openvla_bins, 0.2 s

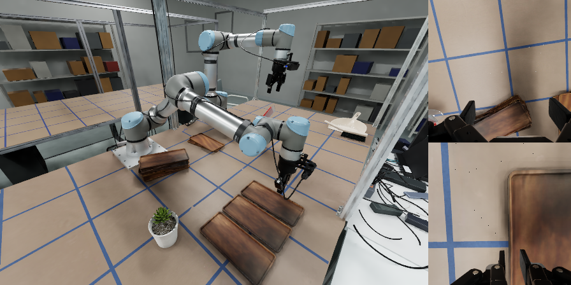R 293 205 745, 0 87 50, -69 36 -63, 22. L 344 -292 988, -7 86 51, -77 27 -57, 87. Camera 592, 0 -87 -50

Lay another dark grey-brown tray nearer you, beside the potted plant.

128 128 128 128 128 128 65 128 128 128 128 128 128 255
